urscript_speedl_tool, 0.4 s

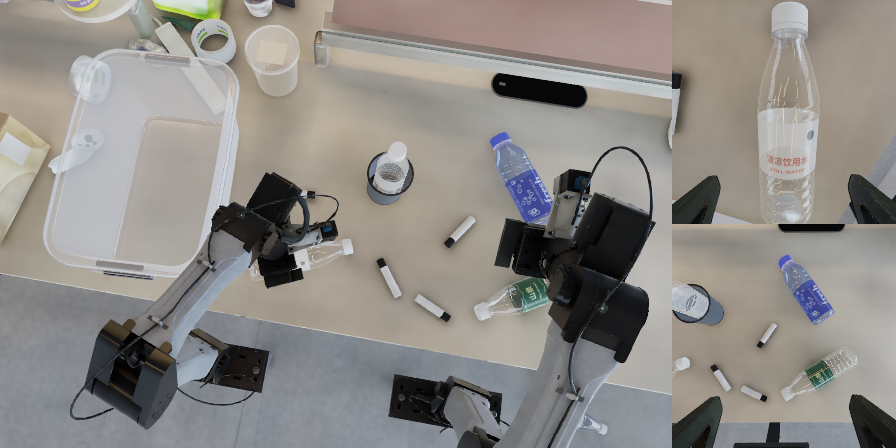R 297 746 163, 9 87 48, 99 0 -17, 92. L -93 969 187, 20 98 4, 23 -1 -97, 92. Camera 1064, 0 97 24, 100 0 0

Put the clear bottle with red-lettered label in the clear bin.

speedl(in_tool([0.000, 0.000, 0.000, 0.00, 0.00, 0.00]), a=5) # right
rq_move(0) # right
speedl(in_tool([0.002, -0.005, 0.004, 0.02, 0.04, 0.02]), a=5) # left
rq_move(0) # left
